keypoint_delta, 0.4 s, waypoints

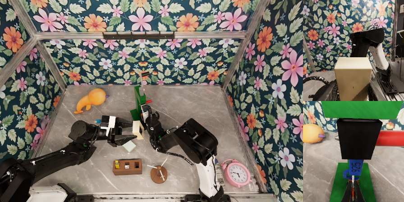R -49 785 552, -36 27 89, 92 -2 38, 2. L -71 566 323, 98 -18 -2, 0 13 -99, 46. Camera 885, -1 77 64, 100 1 0

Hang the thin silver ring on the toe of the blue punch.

R500503501505498503496499499 L500500500500499505500501496
